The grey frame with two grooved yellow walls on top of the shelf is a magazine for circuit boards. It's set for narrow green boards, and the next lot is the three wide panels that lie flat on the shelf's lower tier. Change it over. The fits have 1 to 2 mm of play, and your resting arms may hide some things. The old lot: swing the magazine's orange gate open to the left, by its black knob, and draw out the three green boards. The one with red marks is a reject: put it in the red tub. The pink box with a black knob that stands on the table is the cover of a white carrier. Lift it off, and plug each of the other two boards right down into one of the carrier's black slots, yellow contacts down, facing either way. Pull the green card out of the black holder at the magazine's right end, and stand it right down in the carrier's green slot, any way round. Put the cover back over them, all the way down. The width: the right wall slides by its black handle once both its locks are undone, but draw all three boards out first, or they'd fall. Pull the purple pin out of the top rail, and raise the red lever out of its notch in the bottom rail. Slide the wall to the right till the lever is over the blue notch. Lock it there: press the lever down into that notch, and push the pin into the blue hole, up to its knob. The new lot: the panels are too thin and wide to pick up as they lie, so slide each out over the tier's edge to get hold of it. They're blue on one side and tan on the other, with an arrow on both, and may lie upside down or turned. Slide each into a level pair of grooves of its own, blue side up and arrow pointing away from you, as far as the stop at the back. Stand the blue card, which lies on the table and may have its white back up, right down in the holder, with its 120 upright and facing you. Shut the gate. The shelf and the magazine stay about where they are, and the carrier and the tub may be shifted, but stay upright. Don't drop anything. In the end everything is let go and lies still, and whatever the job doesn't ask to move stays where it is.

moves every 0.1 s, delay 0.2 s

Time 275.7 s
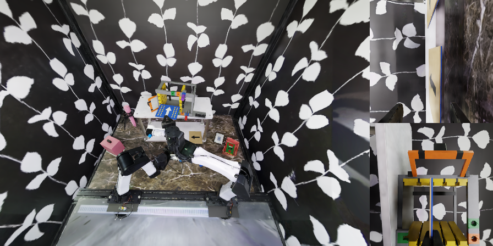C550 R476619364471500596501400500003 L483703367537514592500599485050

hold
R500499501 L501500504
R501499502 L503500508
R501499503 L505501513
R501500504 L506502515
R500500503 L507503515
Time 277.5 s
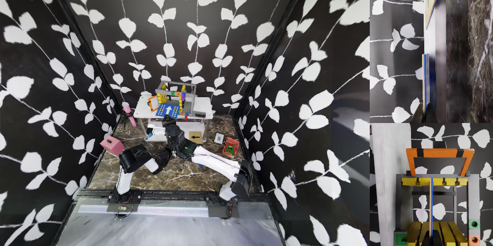C550 R476619366471500596501400500003 L485704373537514592499599485003

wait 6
L500496499
L500492499
L500486491
L500481484
L499477473
L499478464
L498486472
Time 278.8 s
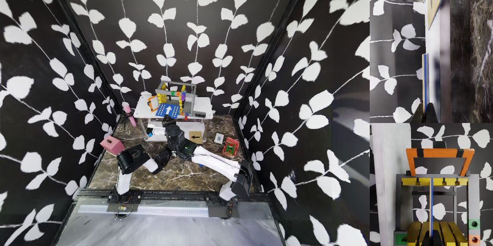C550 R476619366471500596501400500003 L485701372538514592498599485003

L496488476
L494490479499496499498
L493489477499496498498
L495489481500498497498
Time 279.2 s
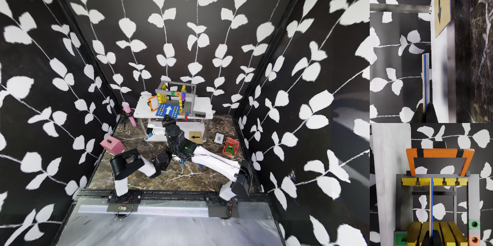C550 R476619366471500596501400500003 L487697363539514591497599486003

L494491485500497498498
L493493487499497498498
L495492485
L495491485
